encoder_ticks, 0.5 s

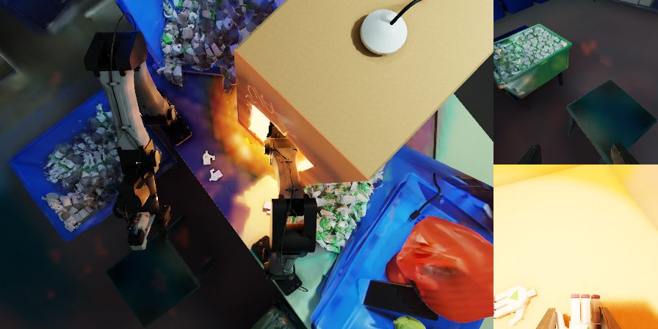R joints 54 120 73 -12 44 52, 368 -3 50, 78 -10 -61, -17 -98 -5, 34. L joints -125 70 35 10 0 0, -219 -4 173, -51 -74 -44, -82 57 -1, 54. Camera 79 -42 974, 4 6 -100, 80 -60 0
2664,3411,2880,1914,2548,2637,34,628,2847,2444,2157,2045,2051,54

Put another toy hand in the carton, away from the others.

2629,3493,2966,1916,2568,2605,29,628,2847,2444,2157,2045,2051,55
